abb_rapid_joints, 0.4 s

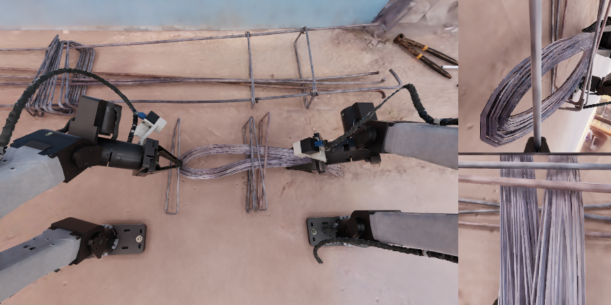R joints -1 90 29 -32 -55 -93, 189 -178 38, 0 82 -58, 100 0 0, 41. L joints -16 73 31 -30 54 -25, 174 118 89, -5 -83 -56, 2 -56 83, 4. Camera 59 8 567, 28 -3 -96, -3 -100 3
T_ROB_R: MoveAbsJ [-1.5,89.6,29.5,-32.4,-54.7,-92.8], vmax, fine, tool0;
T_ROB_R: g_MoveTo 41.5;
T_ROB_L: MoveAbsJ [-16.0,73.2,31.5,-30.2,53.8,-24.7], vmax, fine, tool0;
T_ROB_L: g_MoveTo 4.4;

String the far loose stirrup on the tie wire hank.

T_ROB_R: g_MoveTo 0.0;
T_ROB_L: MoveAbsJ [-33.8,76.1,32.6,-7.8,43.6,-51.0], vmax, fine, tool0;
T_ROB_L: g_MoveTo 0.0;
